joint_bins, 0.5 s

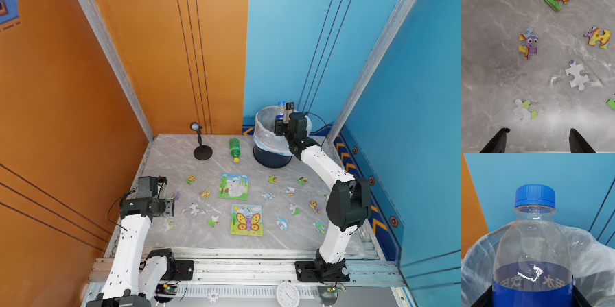R joints 14 108 92 0 10 1, 572 -185 306, 96 7 -27, 8 -100 3, 56. L joints 7 51 47 -61 3 7, 205 322 153, 42 0 -91, 0 -100 0, 55. Camera -122 48 897, 64 1 -77, 1 -100 -1

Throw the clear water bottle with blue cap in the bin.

119 151 137 148 117 127 139 128 128 128 128 128 128 148
